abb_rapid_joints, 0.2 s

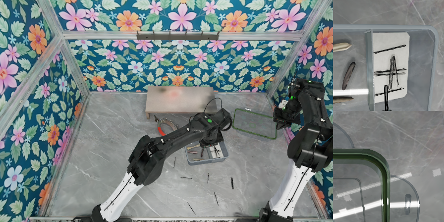R joints -21 123 120 -88 0 1, 384 -441 155, -3 1 -100, -34 -94 0, 1. L joints -54 135 125 -58 -2 -65, 330 -136 109, 25 -27 -93, 14 -94 31, 1. Camera -117 69 886, 63 0 -78, 0 -100 0
T_ROB_R: MoveAbsJ [-20.5,122.7,120.0,-87.6,-0.4,0.7], vmax, fine, tool0;
T_ROB_R: g_MoveTo 1.2;
T_ROB_L: MoveAbsJ [-54.3,135.0,125.4,-57.8,-2.1,-64.7], vmax, fine, tool0;
T_ROB_L: g_MoveTo 0.8;

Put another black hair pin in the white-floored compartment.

T_ROB_R: g_MoveTo 0.0;
T_ROB_L: MoveAbsJ [-55.4,143.8,133.4,-54.7,-3.1,-67.7], vmax, fine, tool0;
T_ROB_L: g_MoveTo 0.0;
